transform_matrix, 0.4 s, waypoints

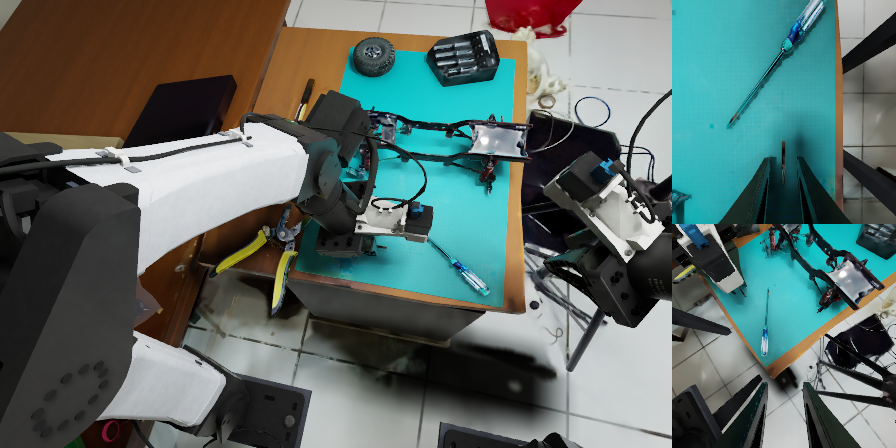R 237 -179 128, 31 45 -84, 81 -59 -2, 36. L 255 41 19, -1 -41 -91, -100 1 1, 29. Camera 62 -2 559, 36 17 -92, 21 -97 -10
right matrix: 0.507 0.805 0.307 0.237 0.671 -0.593 0.445 -0.179 0.540 -0.020 -0.841 0.128; gripper: 0.036
left matrix: -0.003 -1.000 -0.013 0.255 -0.912 0.008 -0.409 0.041 0.409 0.011 -0.912 0.019; gripper: 0.029

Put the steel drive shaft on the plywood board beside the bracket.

right matrix: 0.506 0.806 0.307 0.237 0.671 -0.591 0.447 -0.179 0.542 -0.021 -0.840 0.128
left matrix: 0.001 -1.000 -0.016 0.254 -0.914 0.005 -0.406 0.042 0.406 0.015 -0.914 0.010; gripper: 0.028
